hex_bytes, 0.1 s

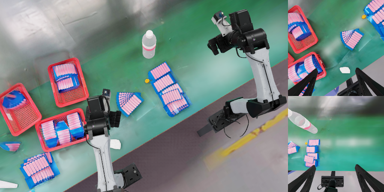R 310 1122 514, -25 89 38, 86 2 52, 95. L -168 1236 227, -3 93 37, 98 9 -15, 95. Camera 1427, 0 97 24, 100 0 0

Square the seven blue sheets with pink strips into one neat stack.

80080080080080080000082685E87C7CF7F3881000
